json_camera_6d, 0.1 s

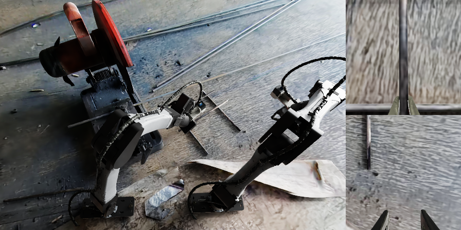R 438 1 834, -26 17 95, 82 -47 31, 38. L 84 39 927, 44 17 88, 56 72 -42, 11. Camera 842, 0 -52 -86
{"right": {"position": [0.438, 0.001, 0.834], "rotation": [-0.503, -0.864, 0.017, 0.824, -0.473, 0.312], "gripper": 0.038}, "left": {"position": [0.084, 0.039, 0.927], "rotation": [0.702, -0.677, -0.222, 0.559, 0.716, -0.417], "gripper": 0.011}}

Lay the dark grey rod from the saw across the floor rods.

{"right": {"position": [0.437, 0.001, 0.834], "rotation": [-0.503, -0.864, 0.015, 0.824, -0.473, 0.312], "gripper": 0.038}, "left": {"position": [0.086, 0.049, 0.943], "rotation": [0.708, -0.674, -0.213, 0.552, 0.715, -0.428], "gripper": 0.000}}
